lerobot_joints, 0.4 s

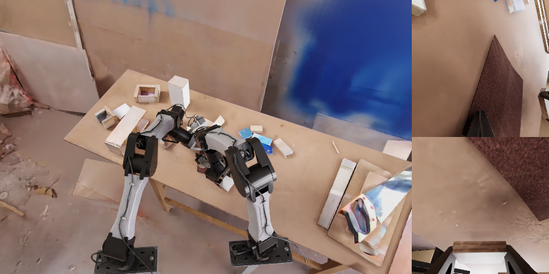R joints 25 113 76 -70 8 -24, 265 -128 40, -22 -24 -95, 76 -65 -1, 55. L joints -18 154 127 -62 54 29, 436 -56 13, -25 -77 -58, -63 -33 71, 0. Camera -151 -45 959, 56 -2 -83, -6 -100 -1
{"right_j1.pos": 24.6, "right_j2.pos": 113.1, "right_j3.pos": 76.3, "right_j4.pos": -69.9, "right_j5.pos": 7.9, "right_j6.pos": -24.0, "right_grip.pos": 60, "left_j1.pos": -18.1, "left_j2.pos": 153.5, "left_j3.pos": 126.9, "left_j4.pos": -61.9, "left_j5.pos": 54.5, "left_j6.pos": 28.8, "left_grip.pos": 0}

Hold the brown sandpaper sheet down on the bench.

{"right_j1.pos": 24.3, "right_j2.pos": 114.7, "right_j3.pos": 74.2, "right_j4.pos": -65.4, "right_j5.pos": 8.0, "right_j6.pos": -24.0, "right_grip.pos": 15, "left_j1.pos": -18.5, "left_j2.pos": 154.9, "left_j3.pos": 126.7, "left_j4.pos": -60.7, "left_j5.pos": 48.5, "left_j6.pos": 28.3, "left_grip.pos": 0}
